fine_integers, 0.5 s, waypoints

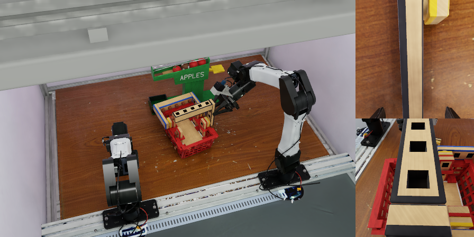R 275 -93 170, -16 85 -51, 98 18 -1, 31. L 193 289 30, 27 -4 -96, -13 -99 1, 57. Camera -598 311 1164, 65 -19 -74, -27 -96 1
27502,-9282,16983,-14194,-16982,-7979,3099,19344,28854,2960,30822,-1922,4241,5652

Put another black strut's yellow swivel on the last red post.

27503,-9283,16982,-14198,-16979,-7972,0,18740,29073,2635,30918,-1938,3959,5600
